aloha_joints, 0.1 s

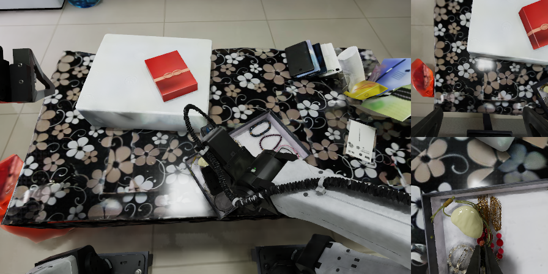R joints 45 79 36 -23 9 19, 222 -44 47, 40 18 -90, 42 -91 0, 6. L joints 14 77 98 -84 6 10, 273 280 313, 45 1 -89, 4 -100 1, 94. Camera 52 0 566, 46 -3 -89, -4 -100 2
[0.240, 1.344, 1.705, -1.469, 0.100, 0.177, 1.00, 0.786, 1.376, 0.631, -0.402, 0.156, 0.323, 0.06]

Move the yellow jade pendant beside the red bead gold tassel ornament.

[0.240, 1.344, 1.705, -1.469, 0.100, 0.177, 1.00, 0.805, 1.391, 0.653, -0.389, 0.177, 0.346, 0.01]
